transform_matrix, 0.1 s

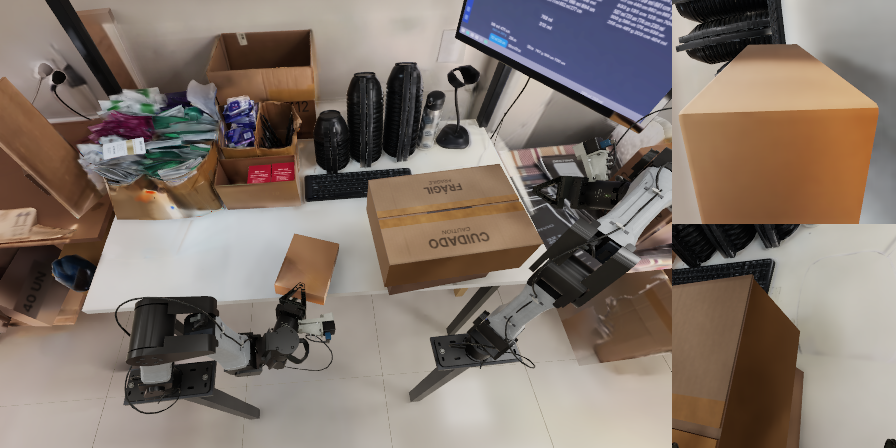R 269 -557 283, 67 40 -63, 18 -91 -38, 92. L 174 47 72, 92 -35 -16, -13 12 -98, 43. Camera -179 -32 907, 55 -3 -83, -10 -99 -3
right matrix: 0.720 0.182 0.669 0.269 -0.143 -0.905 0.400 -0.557 0.679 -0.384 -0.626 0.283; gripper: 0.092
left matrix: -0.366 -0.128 0.922 0.174 -0.929 0.117 -0.352 0.047 -0.063 -0.985 -0.162 0.072; gripper: 0.043

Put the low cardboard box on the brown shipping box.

right matrix: 0.720 0.181 0.669 0.269 -0.143 -0.905 0.400 -0.557 0.679 -0.384 -0.626 0.283
left matrix: -0.409 -0.092 0.908 0.173 -0.912 0.049 -0.406 0.049 -0.007 -0.995 -0.104 0.149; gripper: 0.000
